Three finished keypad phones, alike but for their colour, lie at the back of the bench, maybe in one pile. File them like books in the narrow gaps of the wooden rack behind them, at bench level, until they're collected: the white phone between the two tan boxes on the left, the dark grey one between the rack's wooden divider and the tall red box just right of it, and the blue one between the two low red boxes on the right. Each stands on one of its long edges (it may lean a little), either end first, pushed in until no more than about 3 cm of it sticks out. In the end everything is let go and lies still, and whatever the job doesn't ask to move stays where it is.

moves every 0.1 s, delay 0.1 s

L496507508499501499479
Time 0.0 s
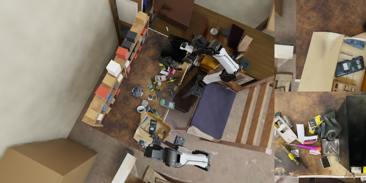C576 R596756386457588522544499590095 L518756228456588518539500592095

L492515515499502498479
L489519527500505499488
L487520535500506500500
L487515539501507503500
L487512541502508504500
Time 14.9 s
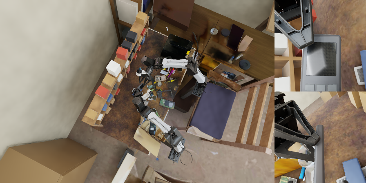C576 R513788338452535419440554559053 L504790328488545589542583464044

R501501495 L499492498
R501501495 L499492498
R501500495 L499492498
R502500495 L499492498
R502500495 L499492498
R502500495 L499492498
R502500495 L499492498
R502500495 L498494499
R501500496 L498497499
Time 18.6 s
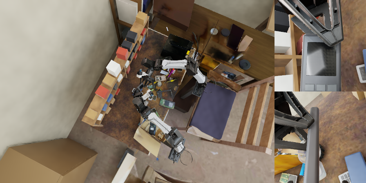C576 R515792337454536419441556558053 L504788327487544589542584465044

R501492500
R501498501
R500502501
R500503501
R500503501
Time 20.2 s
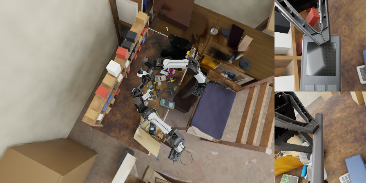C576 R516790337453535419440555559012 L504788327488544589542584465044

R501502498500499500490 L498501500
R501502498500499500490
R501502498
R501502498
R501502498
R501502498
R501502498
R501502498
R501502498
R501502498
R501502498
R501502498
R500502498
R500502498
R500501498
R500501498 L499501500501500500531
R500501499 L499501500501500500531
R500501499 L499501500501500500528
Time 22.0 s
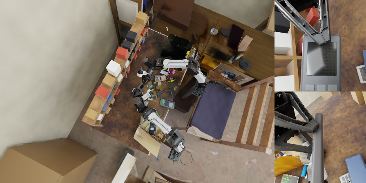C576 R516790337453535419440555558012 L504787327487544589541584465059

L502505499
R498499502 L503508498
R498499502 L504508498
R498499502 L503509498
R497500502 L506503488498502497500
R496501501500503498490 L510498479498502496500
R494498504502507500490 L512494465498501492500
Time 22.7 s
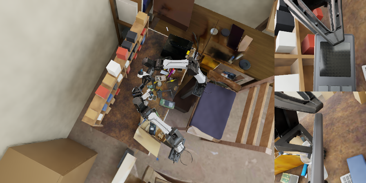C576 R516790336454535419439554558012 L503786327486542590541585467073

R492495508504511501490 L514491455498500488500
R491491509505511502490 L514494464499501489500
R485484515508517505490 L511501469499498483500
R481482520511523507490 L510511472498496476500
R481488524513528507490 L508515470498493470500
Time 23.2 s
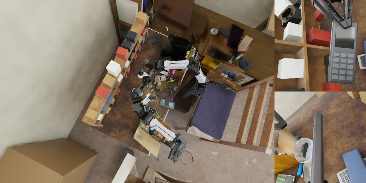C576 R517794337449539424445554564012 L502779316484541590548582471073

R478490528514531508490 L505512468498491468500
R476491532514532508490 L503505469500490468500
R476491535514533508490 L503500471501490468500
R478490536514534509490 L502498471502489468500
R480488536515535509490 L501495471503489468500
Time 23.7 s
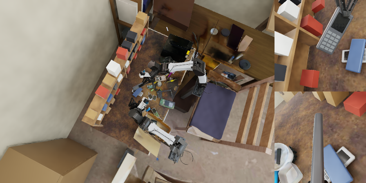C576 R515799342430549448466541585012 L499780305484546588576562481073

R481486536515535510490 L501497472502490469500
R481483537514536510490 L501501474502491469500
R482488539514536510490 L502507475501491469500
R484492539514536509490 L503512476501491468500
R486496539514535508490 L502514475500491467500
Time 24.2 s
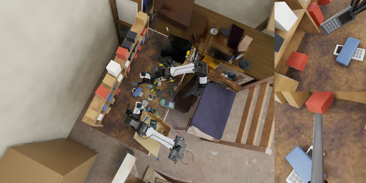C576 R513805348419556481494524597012 L494778295484548586593536498073

R487500538514535508490 L501514475501491466500
R485498536513534509490 L501514475501491466500
R484498534512533509490 L502517474501491465500
R484497532511531510490 L503517474501491464500
R484490530510529511490 L503515474501491465500
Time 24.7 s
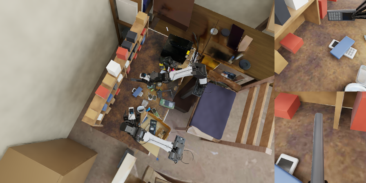C576 R511810353418556513521507598012 L490777284485551585599505515073

R483482527508525512490 L503513474502490465500
R483478524506521513490 L504512476502491466500
R485478521504517513490 L506512483502494472500
R489481518502514511490 L506512487502495476500
R491484516501511510490 L507512489502497479500
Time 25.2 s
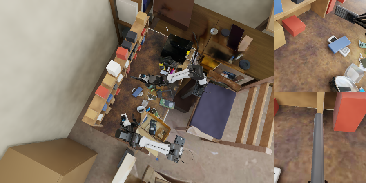C576 R509812356420552531535498594012 L485777275487553584593477529073

R492484514501509509490 L506511489502497480500
R492485513500508509490 L504510490502498483500
R493486513500508508490 L505510491502498484500
R493487513500508508490 L507510494502499485500
R494487513500508508490 L506508495502500489500
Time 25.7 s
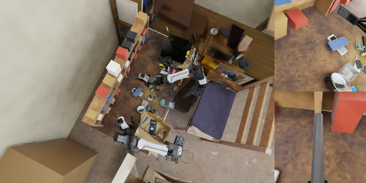C576 R509812357420551532536498593012 L484776271488554583587465535073

R493487513500508508490 L505507495502500493500
R493487513500508508490 L504506496502501495500
R494487513500508508490 L505507498502502495500
R494486513500508508490 L506507499502502495500
R493486513500508508490 L507507500502502495500
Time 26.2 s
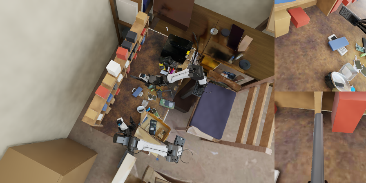C576 R509812357420551532536498593012 L483776269488555583585463537073

R494487513500508508490 L507507500502502495500
R494487513500508508490 L507507500502502495500
R494487513500508508490 L507507500502502495500
R494487513500508508490 L507507500502502495500
R494487513500508508490 L507507500502502495500
R494488512500507507490 L506508500501502495500
R496491510501506505490 L505509500500502496500
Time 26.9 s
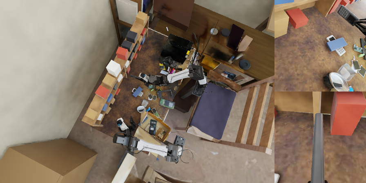C576 R508810358419549533538499593012 L483775269489553584585461536073

R497495506501504503490 L504509500500501496500
R497497505500503502490 L503508500
R498498504 L503507500
R498499504 L503507500
R498499503 L502508500
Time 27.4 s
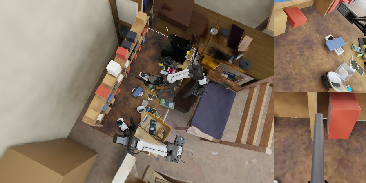C576 R507809359419546536540500592012 L484776269490553584585460535073

R498499503 L502508500
R498499503 L503508500
R498499503 L502507500
R498499503 L502508500
R498499503 L502508500
R498499502 L502508500
R498498502 L502507500
R498497501 L502508500
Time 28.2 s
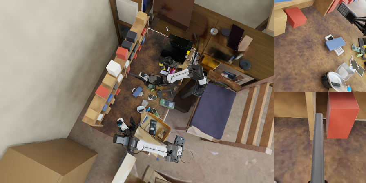C576 R507809359419546536541500591012 L484776269490553584585460535073

R498496501 L502507500
R498496501 L503507500
R498496501 L503506500
R493495505501500502490 L502506500
R488494510501499502490 L502506500
R482500513501498502490 L502506500
R479507514501496502490 L502506500
R474517513502495500490 L502506500
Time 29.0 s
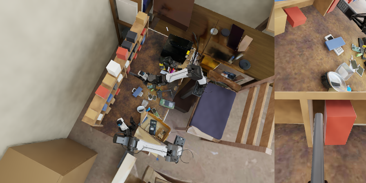C576 R503808362419544538543502590012 L484776269490553584584460535073

R471523511502495499490 L502506500
R467525511502495499490 L502506500
R468524511501496499490 L502504500
R477516507501496499490 L501502500
R481515506501496498490
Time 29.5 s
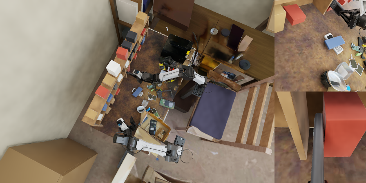C576 R492819369419544538543501590012 L484778269491553584584458535073

R483514505501496498490
R483516505501496497490
R486519505501496497490
R490519504501496497490
R491515502501496498490
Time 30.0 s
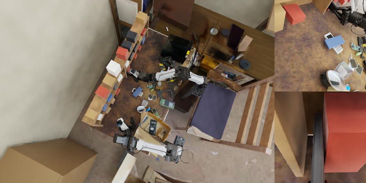C576 R485823373418542539543501590012 L484778269492554584584458535073

R492511500500497499490
R492508500
R493506500500497501490
R496508498500498500490
R499509496500499499490
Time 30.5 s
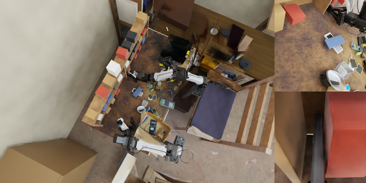C576 R482826373418542539543501590012 L485778269492554584584458535073

R499507495
R499504496
R498501498
R499501498
R498500498
R499501498
R499501498
R499501498
R499502498
R499501498
R499501498
R499502498
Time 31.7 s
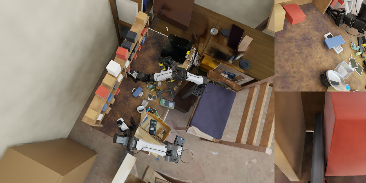C576 R482828374418542539543501590012 L484778269492554584584458535074

R499501499
R500502499
R497502500
R494502501
R495502500
R498504499
R499504498
R499504498
R499504498
R499504498
R499504498
